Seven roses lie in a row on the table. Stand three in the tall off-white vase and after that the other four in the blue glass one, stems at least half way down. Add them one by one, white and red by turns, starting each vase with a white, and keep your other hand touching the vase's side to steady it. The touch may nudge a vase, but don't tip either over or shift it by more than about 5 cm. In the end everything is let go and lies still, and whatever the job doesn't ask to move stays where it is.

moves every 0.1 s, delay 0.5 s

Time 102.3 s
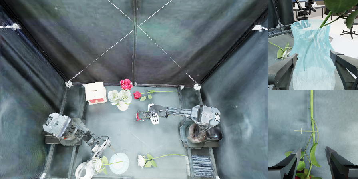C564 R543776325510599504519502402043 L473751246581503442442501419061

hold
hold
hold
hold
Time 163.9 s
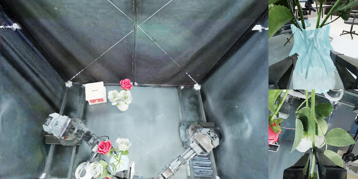C564 R474713231402519511496534406002 L473751246581503442442501419061

R502498501500500502499
R501498502
R501497501500501501499
R501497502
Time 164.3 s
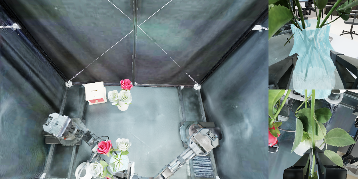C564 R474715231403519512496535407002 L473751246581503442442501419061

R502496501500501501499
R501495502
R501497501
R501496501500500502499
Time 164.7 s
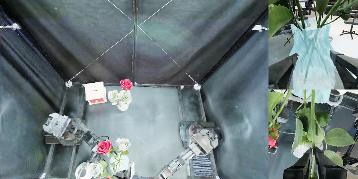C564 R474717231402519512496536407002 L473751246581503442442501419061

R501494502
R501492502
R501492503
R501492503
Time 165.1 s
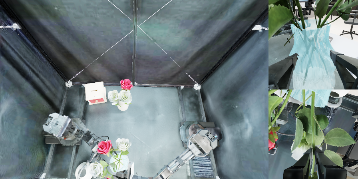C564 R474719231403519512496538407002 L473751246581503442442501419061

R502492502
R501491502
R502492501
R501492500
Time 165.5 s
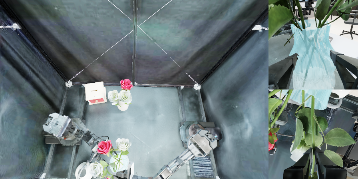C564 R474720231402519512496539408002 L473751246581503442442501419061

R501492501
R501495501
R500496501
R500497500
hold
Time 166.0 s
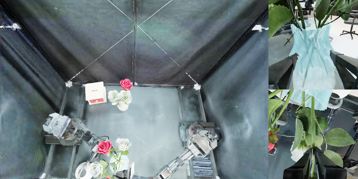C564 R474720231402518512496538408002 L473751246581503442442501419061

hold
hold
hold
hold
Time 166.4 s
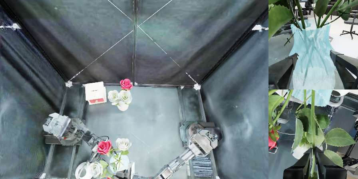C564 R475718231402518512495538407002 L473751246581503442442501419061

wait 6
R500500500500500500526
R500500500500500500526
R500500500500500500518
hold
hold
hold
hold
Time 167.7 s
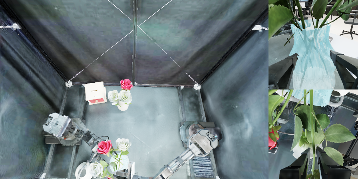C564 R475718231402518512495538407016 L473751246581503442442501419061

R506501499
R512502497
R517503496
R518506495
R518507496
R518506497
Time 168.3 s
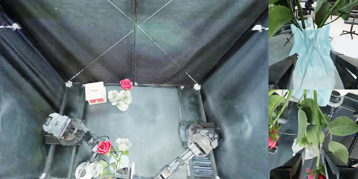C564 R475718231402518512495538407027 L473751246581503442442501419061

R519506496
R517507496
R527490496
R538474497
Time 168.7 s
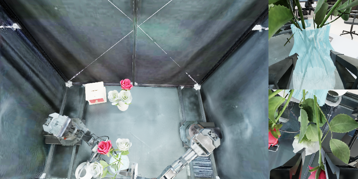C564 R479717230402517512495537407027 L473751246581503442442501419061

R545461495
R547461493
R530479497
R513497499
